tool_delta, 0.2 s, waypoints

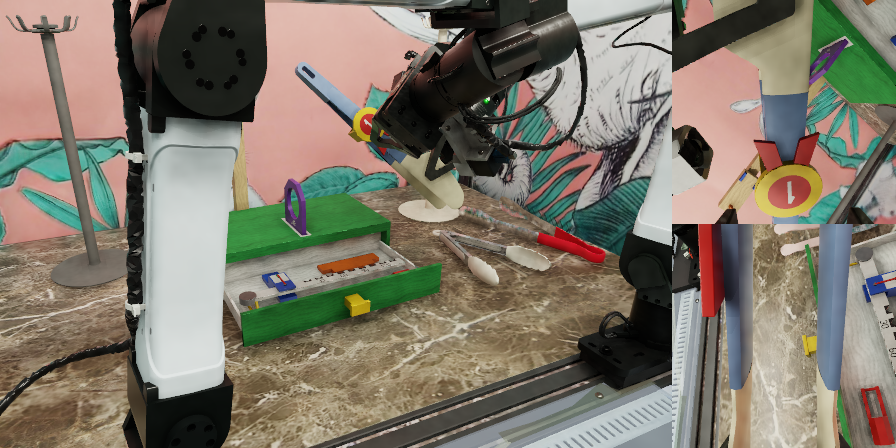R 124 195 655, -59 66 -45, -29 34 89, 39. L 69 115 600, -38 46 80, -53 60 -60, 54. Camera 410, 0 38 92, 100 0 0

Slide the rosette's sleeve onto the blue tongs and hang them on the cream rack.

R500500500500499500461 L488499489500496501499
